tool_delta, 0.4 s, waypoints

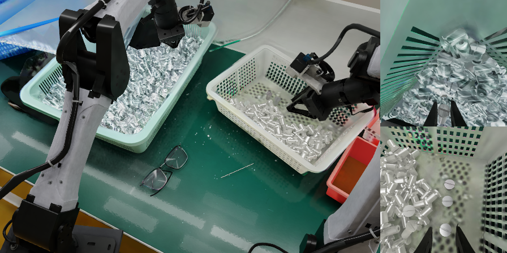R 255 573 472, -54 75 38, 60 2 80, 27. L -48 532 658, 11 96 26, 26 22 -94, 14. Camera 611, 0 82 58, 100 0 0

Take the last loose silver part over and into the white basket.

R531497460499502499499 L497511456498501480495
